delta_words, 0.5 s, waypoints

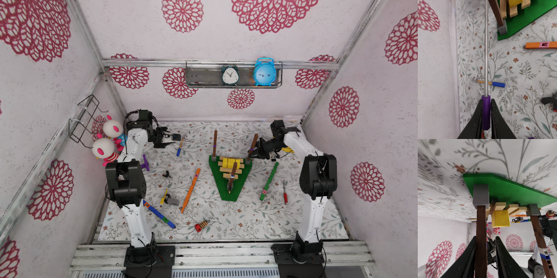R 229 803 532, -71 70 4, -9 -3 -100, 30. L -173 753 577, 53 76 37, -9 48 -87, 14. Camera 909, 1 79 62, 100 -2 0

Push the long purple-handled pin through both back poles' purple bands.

R up 3 away 6 tipaway 2 open 1 L right 0 close 14
